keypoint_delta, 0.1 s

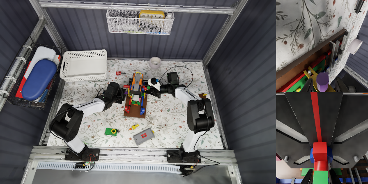R 72 848 482, -92 36 12, 13 -1 99, 24. L -80 904 493, 42 66 62, 8 -71 70, 34. Camera 981, 1 88 48, 100 -2 0

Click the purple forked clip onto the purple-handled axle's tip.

R522492497501500506501501497 L488486485500496503498503497
